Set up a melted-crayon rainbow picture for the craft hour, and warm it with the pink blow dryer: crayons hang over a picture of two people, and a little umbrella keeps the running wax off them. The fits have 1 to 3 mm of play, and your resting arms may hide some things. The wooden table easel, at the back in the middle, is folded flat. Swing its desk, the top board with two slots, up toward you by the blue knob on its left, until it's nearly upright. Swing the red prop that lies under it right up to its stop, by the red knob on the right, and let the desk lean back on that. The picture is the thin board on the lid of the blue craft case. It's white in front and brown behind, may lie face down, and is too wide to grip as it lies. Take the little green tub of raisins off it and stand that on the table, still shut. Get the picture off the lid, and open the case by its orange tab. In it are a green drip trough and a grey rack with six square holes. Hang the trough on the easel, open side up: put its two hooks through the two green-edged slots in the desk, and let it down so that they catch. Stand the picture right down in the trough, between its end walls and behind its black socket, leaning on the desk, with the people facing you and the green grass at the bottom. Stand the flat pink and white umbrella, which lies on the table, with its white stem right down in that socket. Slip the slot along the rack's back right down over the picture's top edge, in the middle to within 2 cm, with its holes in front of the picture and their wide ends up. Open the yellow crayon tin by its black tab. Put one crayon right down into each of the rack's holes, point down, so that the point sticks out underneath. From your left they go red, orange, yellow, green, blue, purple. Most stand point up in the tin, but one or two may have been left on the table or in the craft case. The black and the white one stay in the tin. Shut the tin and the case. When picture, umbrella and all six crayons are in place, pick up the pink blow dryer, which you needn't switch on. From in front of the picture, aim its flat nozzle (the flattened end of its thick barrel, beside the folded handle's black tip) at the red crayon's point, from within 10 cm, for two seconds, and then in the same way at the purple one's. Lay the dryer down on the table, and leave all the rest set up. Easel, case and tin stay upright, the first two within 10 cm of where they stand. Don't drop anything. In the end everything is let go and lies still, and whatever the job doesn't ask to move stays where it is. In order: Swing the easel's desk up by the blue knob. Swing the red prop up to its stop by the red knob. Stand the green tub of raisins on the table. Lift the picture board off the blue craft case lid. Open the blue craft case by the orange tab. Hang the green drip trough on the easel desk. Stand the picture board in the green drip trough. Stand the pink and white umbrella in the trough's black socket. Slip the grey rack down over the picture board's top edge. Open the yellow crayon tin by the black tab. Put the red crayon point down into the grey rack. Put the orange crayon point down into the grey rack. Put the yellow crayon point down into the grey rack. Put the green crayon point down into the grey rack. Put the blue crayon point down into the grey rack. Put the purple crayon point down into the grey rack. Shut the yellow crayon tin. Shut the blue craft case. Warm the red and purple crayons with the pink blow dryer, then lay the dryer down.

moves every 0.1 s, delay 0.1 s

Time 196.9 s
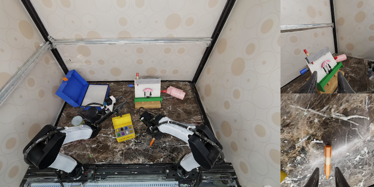C550 R519707336509598515585501447028 L473651370575481564566516427035

hold
hold
hold
hold
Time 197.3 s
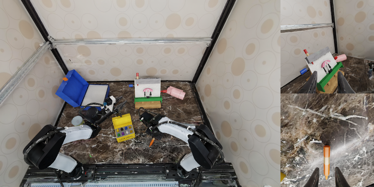C550 R519707336509598515585500447028 L473651370575481564566516427035

hold
hold
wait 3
R500510503 L499506496496500505500
R501520505 L497513491491499510500
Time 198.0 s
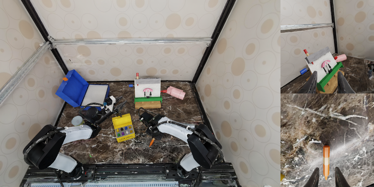C550 R519708336510598515585499447028 L473651370575481564566516427035

R502526506 L494520486487499516500
R502526506 L493528484484499520500
R501522509 L493539485481499523500
R500521510502499503500 L493547487478499525500
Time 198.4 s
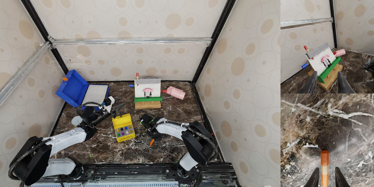C550 R520715336511598513585497447028 L470651366576493565565517426035

R500515508501499502500 L493547487478499526500
R499508506 L492541486480500526500
R498503504 L492536483481501525495
R499501503 L491535482481502525495
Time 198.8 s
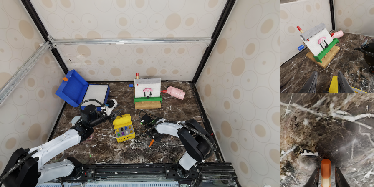C550 R520719337511598514584498446028 L467662361574522564562517423035

R500501502500498502492 L490535481481503525500
R500501501500498501492 L489535480482504525500
R500501500500499501485 L488533479482505525500
R500501499500499501487 L488533478482506525500
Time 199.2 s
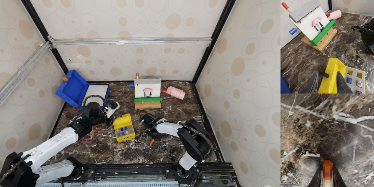C550 R520719338510598515585499447019 L464670357567548557556517419031

R500500499500500501489 L488533478482507524500
R500500499500500501490 L488535477481507524500
R500487499500500501494 L488534476481508524495
R500474499500500501494 L488531477481509524495
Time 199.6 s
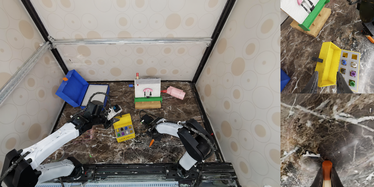C550 R520719338510598515585499448015 L461678351557569544548515414030

R500461500500500501494 L487529477481510523500
R498451504 L486529476481510522500
R497452514505499502490 L487526477483510520500
R498457520507498502490 L488522478484510518500
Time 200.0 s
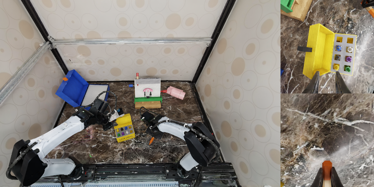C550 R519710340507598517585503448015 L458686346545586526538508408027

R500465521508497502490 L490517481487508515500
R498466528512496501490 L493511486491506510500
R496464534515495502490 L495507490494504507500
R494462541519495502490 L497504494496503504500
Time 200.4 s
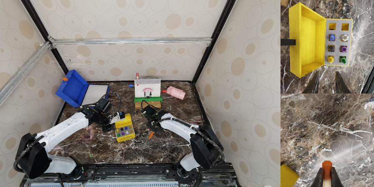C550 R518701345504597524587509451014 L455691341535592515532503405027

R495467534516497502490 L499502496497502503500
R493466537518497502490 L500502497497502503500
R492463540519497502490 L500502497497501503500
R491458547522496503490 L500502498498501502500
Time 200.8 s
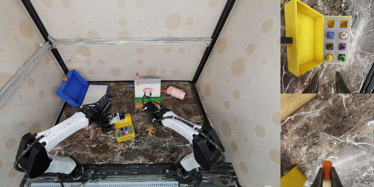C550 R517695353501594534588515456014 L455691341534593513530502405027

R492463540519497503490 L499502497
R492462540520497502490 L499501498
R491460541521498501490
R490455548523498502490
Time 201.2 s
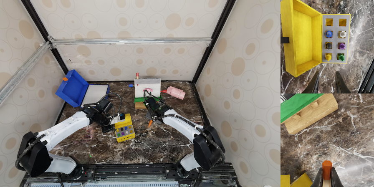C550 R516689362498589546590522462014 L454692340533594511530501405027

R491461541520499502490
R492462542520499501490
R491463543520499500490
R490458548522499500490
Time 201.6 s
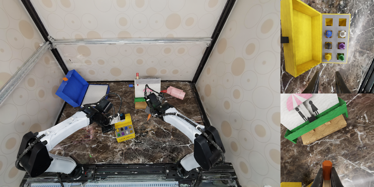C550 R514681371496581559591528468014 L454692340533594511530501404027

R491463541519500501490
R491460541520500501490
R491459543521500500490
R490454549523500500490
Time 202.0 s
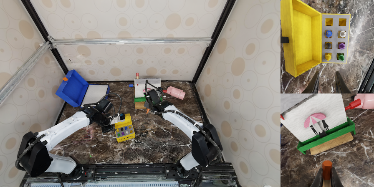C550 R512675381495572569592531474015 L454692340533594511530501404027

R492459541520501501490
R492457541521502501490
R492455542522502500490
R491451547524502500490
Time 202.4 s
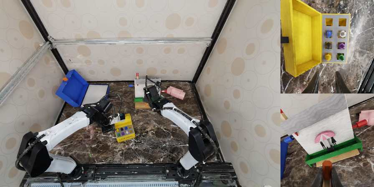C550 R511669391496562579592532480015 L454692340533594511530501404027

R493456539521502501490
R493454539521503501490
R493451541522503501490
R491447546524504500490
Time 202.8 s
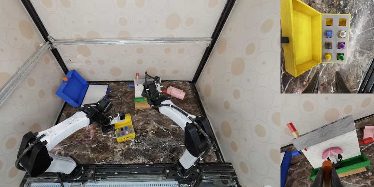C550 R509663401497550587593533484015 L454692340533594511530501404027

R494454538521503501490
R494453537521504501490
R494451538522504501490
R493446543524505501490
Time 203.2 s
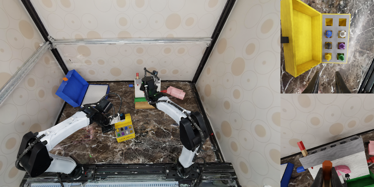C550 R507656411499537593594532488015 L454692340533594511530501404027

R495452535521505501490
R496454533520505501490
R497456531519505501490
R496456531519505502490
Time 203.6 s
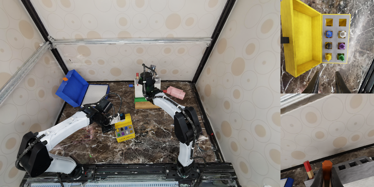C550 R505648421503523597594531490015 L455691340533594511530501404027

R497462527517505502490
R498467520515504502490
R499476513512503503490
R500483508510503503490
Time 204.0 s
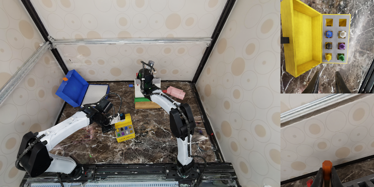C550 R504643429506513599595531490015 L455691340533594511530501404027

R500488506509502503490
R500492505508502503490
R499497505506502503490
R499501505505502503490
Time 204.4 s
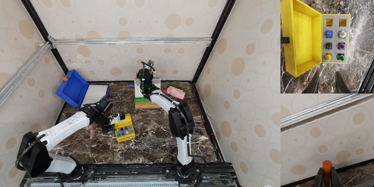C550 R504642430507509599594532491015 L455691340533594511530501404027

R499504505505501503490
R499502504504501503490
R499499503504501503490
R499495503504501503490
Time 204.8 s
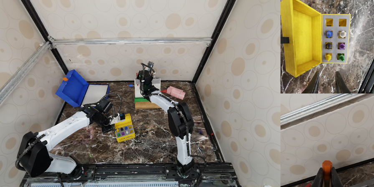C550 R504645430507509599594532490015 L455692340533594511530501404027

R499493503505501503490
R499494503504501503490
R500494503504501503490
R499496502503501502490
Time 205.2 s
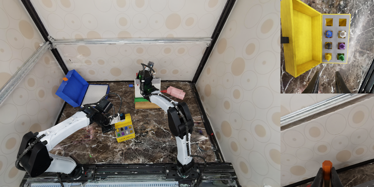C550 R504644431507507599594532491015 L454692340533594511530501404027

R499496502503500502490
R500495501
R499495500
R500497500
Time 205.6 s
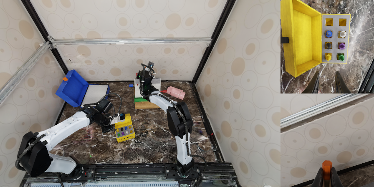C550 R504644431508505600594534491015 L454692340533594511530501404027

hold
hold
hold
R498500499502501500490 L504510502
R497501498505501499490 L508520503
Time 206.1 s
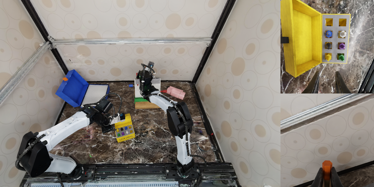C550 R504643431508504600594534491015 L455692340533594511530501404027

R495507498505501499490 L510525504
R493516498502501498490 L510526506
R492523498 L510523508
R490524498 L510521508
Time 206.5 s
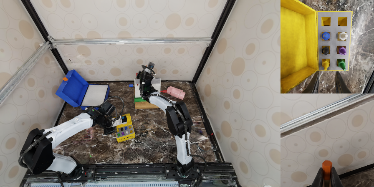C550 R504644432509500600593536491015 L457699339532594510528500404027

R491517497 L508515507
R493511497 L505509506
R495506496 L503504505
R495507496 L502503504
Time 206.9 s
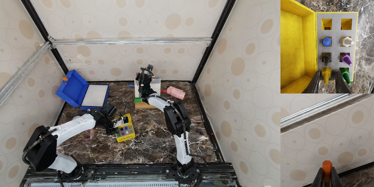C550 R503647432510500600593536491015 L458703341533594511528501404027

R493510496 L501503502499499500492
R492511497 L500503501499500501492
R493513498 L500502501499500500485
R494515499 L500500501500500500487
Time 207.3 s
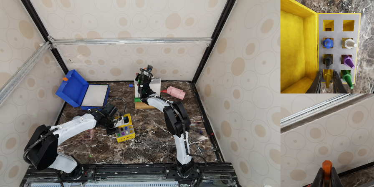C550 R502648431510499599593536491015 L459703341533594511529501404017

R494517497 L500499501500500500490
R495519496498499498490 L500499501500500500491
R495521495497498498490 L500485501500500500495
R495522495496498497490 L500470501500500500495
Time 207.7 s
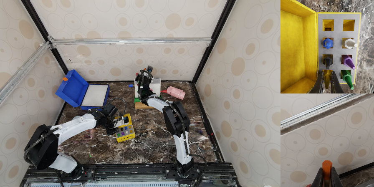C550 R502648430511496599592537491015 L459704341533594511529501404013

R495520497495498497490 L500457500500500500495
R495519498494498497490 L499450498
R495518499494498496490 L498459497
R495518501491497494490 L497457496
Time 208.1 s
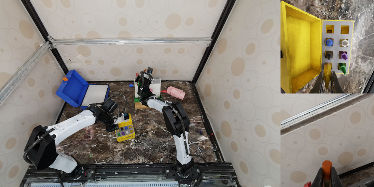C550 R502649429512495599592538491015 L459694342532594510529500404013

R495518502489495491490 L497456495
R495518502488495491490 L497462495
R494518503486494489490 L497463494
R493517503486494489490 L496468492
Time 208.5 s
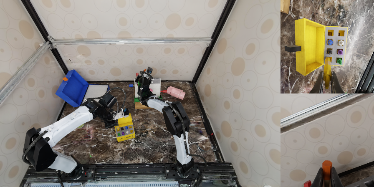C550 R502649429511497599593536491015 L460683343532594511529501404013

R493517502486493489490 L495470492
R494517502487493490490 L495474493
R494516503486492489490 L495483492
R494514504485491488490 L496489492
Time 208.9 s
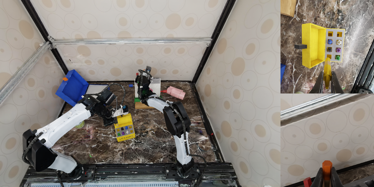C550 R501650430508502600595529491015 L460676343533594512529502404013

R494515504483491487490 L496493493
R494516504482491486490 L497493495
R494516503482491486490 L498493497
R494515503482491486490 L499492497
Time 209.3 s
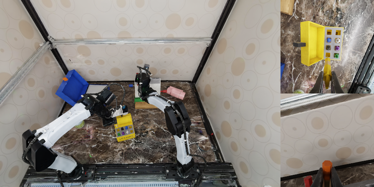C550 R499651431504512599598520494015 L459675342532594510529501404013

R494514503483491487490 L499492497
R494511504485492488490 L500494498
R494511504485492488490 L500496498
R494512504485492488490 L500497499
